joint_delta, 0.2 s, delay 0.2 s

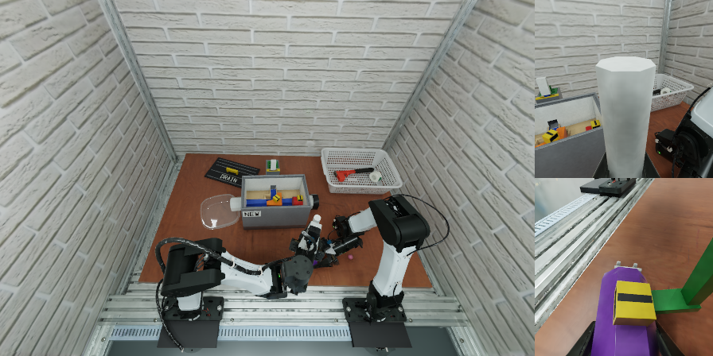R joints 12 111 38 -36 -65 -109, 163 -117 21, -32 86 -41, 94 34 -2, 47. L joints -84 99 47 54 -62 3, 191 -86 240, 93 -37 2, -37 -93 -2, 20. Camera -140 71 865, 65 -1 -76, 0 -100 2

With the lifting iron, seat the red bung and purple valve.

R502497505504492500493 L498502501498518488486
